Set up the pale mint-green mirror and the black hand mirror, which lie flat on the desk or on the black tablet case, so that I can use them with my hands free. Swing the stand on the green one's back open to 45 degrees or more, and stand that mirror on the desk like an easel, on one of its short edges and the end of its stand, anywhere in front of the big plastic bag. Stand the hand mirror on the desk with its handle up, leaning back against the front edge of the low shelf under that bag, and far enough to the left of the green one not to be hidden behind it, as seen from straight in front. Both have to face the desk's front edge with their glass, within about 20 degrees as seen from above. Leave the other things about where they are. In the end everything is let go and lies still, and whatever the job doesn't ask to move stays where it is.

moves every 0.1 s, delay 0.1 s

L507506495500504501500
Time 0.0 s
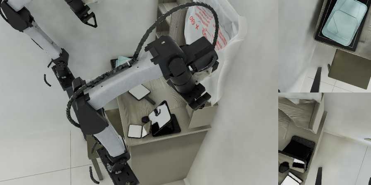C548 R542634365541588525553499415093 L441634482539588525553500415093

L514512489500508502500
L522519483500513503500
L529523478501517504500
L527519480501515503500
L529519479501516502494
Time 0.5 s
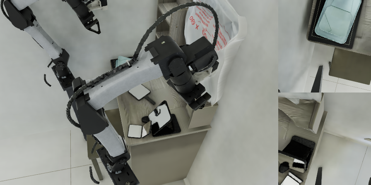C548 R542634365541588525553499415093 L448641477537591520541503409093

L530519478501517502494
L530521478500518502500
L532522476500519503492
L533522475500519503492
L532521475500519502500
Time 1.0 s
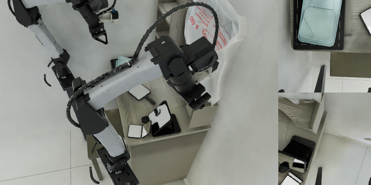C548 R542634365541588525553499415093 L459650469536593513522505402081

L531523475500520503492
L531523475500520503492
L530522474500520503500
L530523473500520503492
L531522473500521503492
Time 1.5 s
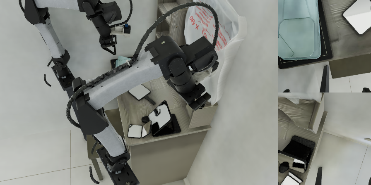C548 R542634365541588525553499415093 L470660461532595506499506400070

L530520474500520502500
L532519473500521502492
L534516472499521501492
L534513473499520500500
L533515472499520501492
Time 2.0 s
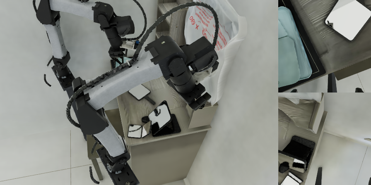C548 R542634365541588525553499415093 L482671452525597500475506403059

L532517471499521502492
L531516472499521502500
L530518472499521503493
L529519472499521503493
L528518472498521503500
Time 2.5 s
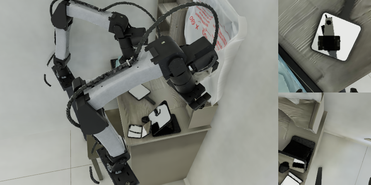C548 R542634365541588525553499415093 L494680444521598495454505411046

L524518473499520504500
L520516476499518504500
L515513479499516504500
L509511482499513505500
L504508486499510505500
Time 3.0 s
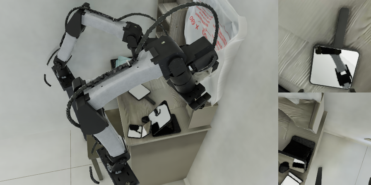C548 R542634365541588525553499415093 L505687436518598491438504422046

L502507487499509505500
L500507488499508505500
L500507489499508504500
L500508489499507504500
L500507489499507504500
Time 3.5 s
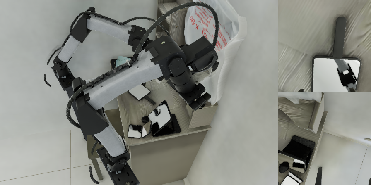C548 R542634365541588525553499415093 L508689434515598490432503427046

L501507489499506504500
L499506489499506504500
L497504491499504504500
L495503493499503504500
L495502493499503504500
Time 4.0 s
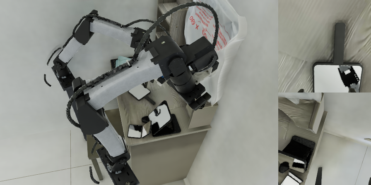C548 R542634365541588525553499415093 L510691433514598490429503429046

L495502494499503504500
L495502494499502503500
L494503495499502503500
L495502496
L497502498
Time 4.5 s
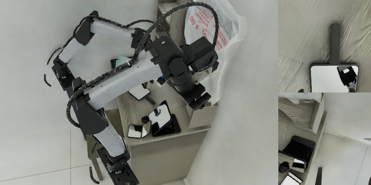C548 R542634365541588525553499415093 L509691431512599489428501431046

L499502500
hold
hold
L502499501
L501499501
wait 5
L501509497
L501520493
L501530491
